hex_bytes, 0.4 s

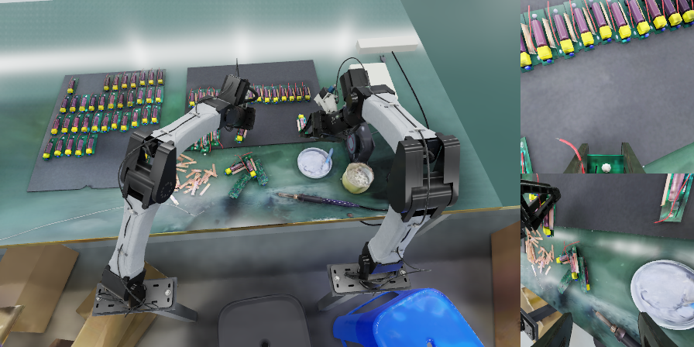R 139 725 526, -57 80 17, 82 54 18, 57. L -58 792 642, 23 81 54, 96 -10 -26, 29. Camera 870, -1 87 48, 100 1 0

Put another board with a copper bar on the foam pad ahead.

7847C07CF89F7E28185F585D7988798F47EF6BCCE1
